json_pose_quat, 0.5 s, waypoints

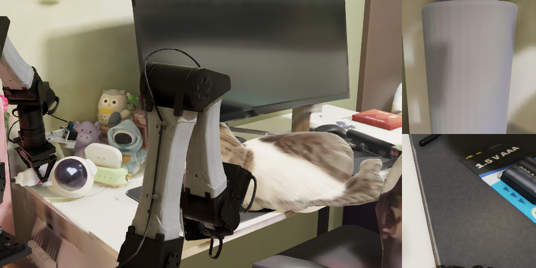R 320 -63 15, 45 76 -47, 85 -53 -4, 24. L 265 411 30, 17 19 -97, -14 -97 -21, 56. Camera -550 -797 578, 73 61 -30, 64 -77 0
{"right": {"position": [0.320, -0.063, 0.015], "rotation": [0.264, -0.754, -0.409, -0.440], "gripper": 0.024}, "left": {"position": [0.265, 0.411, 0.030], "rotation": [0.101, -0.989, 0.081, -0.077], "gripper": 0.056}}

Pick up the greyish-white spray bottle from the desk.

{"right": {"position": [0.317, -0.062, 0.013], "rotation": [0.269, -0.754, -0.409, -0.437], "gripper": 0.005}, "left": {"position": [0.266, 0.411, 0.032], "rotation": [0.100, -0.989, 0.081, -0.077], "gripper": 0.034}}
